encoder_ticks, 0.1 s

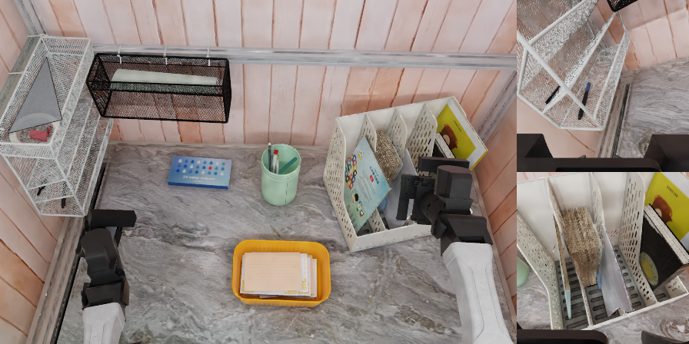R joints -1 72 72 -41 1 1, 342 -314 239, 76 -3 -65, -4 -100 0, 74. L joints 14 48 27 5 -14 27, 284 436 178, 85 45 -27, 28 -82 -50, 33. Camera -192 26 1134, 57 2 -82, 4 -100 0
2035,2873,2871,1586,2056,2054,74,2202,2592,2350,2104,1890,2356,33

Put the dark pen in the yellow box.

2035,2873,2871,1586,2056,2054,74,2440,2577,2302,2152,2277,2277,33
